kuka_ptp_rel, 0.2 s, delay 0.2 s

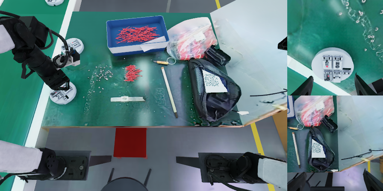R joints -12 78 99 -84 -5 -10, 281 -353 307, 48 -1 -88, 0 -100 1, 92. L joints 4 98 69 -61 0 48, 301 336 71, 0 2 -100, -69 -73 -2, 66. Camera 46 11 553, 39 0 -92, 1 -100 0

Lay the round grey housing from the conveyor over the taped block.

L: PTP_REL {A1 0.02, A2 0.12, A3 0.01, A4 0.08, A5 0.10, A6 -0.03}
L: GRIP(66.1)
